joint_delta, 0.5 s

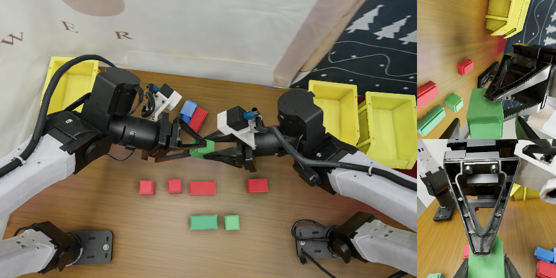R joints 34 78 28 23 -52 -11, 193 -14 155, -1 96 -27, 98 -4 -18, 31. L joints -34 81 46 -17 53 -55, 193 18 160, -12 -87 -47, 9 -48 87, 53. Camera 49 -2 728, 27 -2 -96, -2 -100 1

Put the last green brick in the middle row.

R500500500500501500469 L488509496520485474456
